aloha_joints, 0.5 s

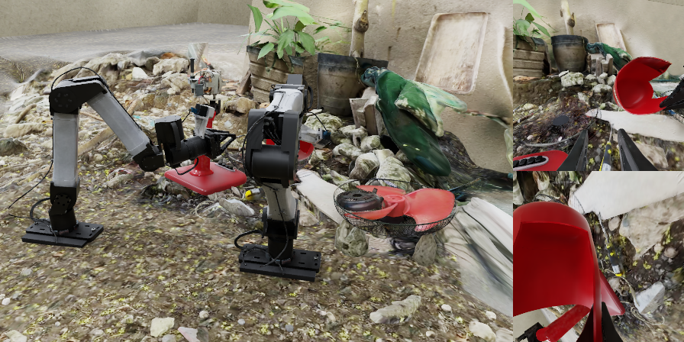R joints 0 52 53 -52 -11 84, 251 -267 203, 62 19 -76, -76 -10 -64, 4. L joints -64 100 41 64 -22 1, 264 -100 225, 74 -67 9, -67 -74 2, 32. Camera -841 -418 622, 89 19 -41, 21 -98 0
[-1.120, 1.748, 0.719, 1.121, -0.381, 0.012, 0.34, 0.005, 0.902, 0.919, -0.910, -0.186, 1.471, 0.04]

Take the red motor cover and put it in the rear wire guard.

[-1.121, 1.473, 0.567, 0.881, -0.390, -0.036, 0.39, -0.178, 1.079, 1.226, -1.249, -0.105, 0.995, 0.00]
